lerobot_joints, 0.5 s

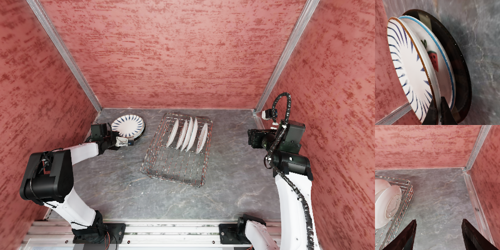R joints -16 61 65 -37 -13 -7, 326 -354 295, 85 -1 -53, -1 -100 0, 59. L joints 7 103 55 4 11 100, 457 327 56, 70 -10 -70, -70 10 -71, 8. Camera -53 -61 799, 63 -1 -77, 0 -100 1
{"right_j1.pos": -15.7, "right_j2.pos": 60.5, "right_j3.pos": 65.2, "right_j4.pos": -37.4, "right_j5.pos": -13.4, "right_j6.pos": -7.1, "right_grip.pos": 63, "left_j1.pos": 7.0, "left_j2.pos": 103.2, "left_j3.pos": 54.7, "left_j4.pos": 3.7, "left_j5.pos": 10.8, "left_j6.pos": 99.9, "left_grip.pos": 9}

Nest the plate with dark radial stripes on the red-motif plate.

{"right_j1.pos": -15.7, "right_j2.pos": 60.5, "right_j3.pos": 65.2, "right_j4.pos": -37.4, "right_j5.pos": -13.4, "right_j6.pos": -7.1, "right_grip.pos": 64, "left_j1.pos": 6.9, "left_j2.pos": 103.0, "left_j3.pos": 54.5, "left_j4.pos": 2.1, "left_j5.pos": 11.7, "left_j6.pos": 100.3, "left_grip.pos": 25}
